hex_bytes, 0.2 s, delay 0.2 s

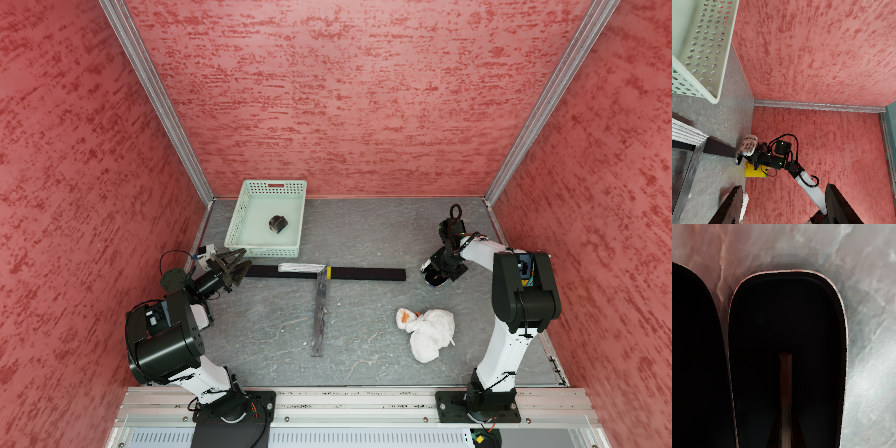R 356 880 510, 9 97 22, 61 12 -78, 6. L -258 710 454, 72 0 69, -1 -100 1, 54. Camera 899, 0 78 63, 100 0 0

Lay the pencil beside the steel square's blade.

81D83765F7FD7FB7CFFFF8008008008008008006A8
